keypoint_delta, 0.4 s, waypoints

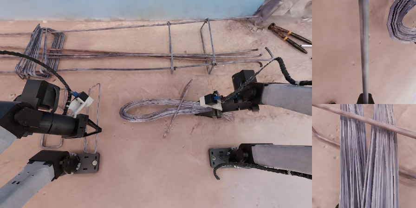R 181 529 135, -82 58 -3, -3 0 100, 42. L -189 482 46, 61 79 -5, 79 -61 3, 4. Camera 567, 3 96 28, 100 -3 0

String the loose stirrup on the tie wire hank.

R500500500499500542502500458 L503497506505496514513492514
